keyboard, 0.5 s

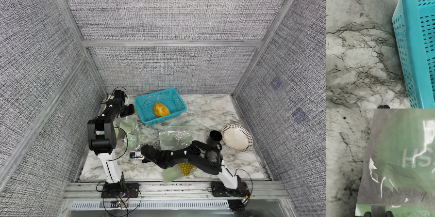R -153 865 345, -65 58 49, 10 -57 82, 14. L -228 780 593, 24 88 41, 94 -31 13, 0. Camera 887, 0 78 63, 100 0 0

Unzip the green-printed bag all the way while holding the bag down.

R> a3 r17 w19 k3 e1 x2 L> s5
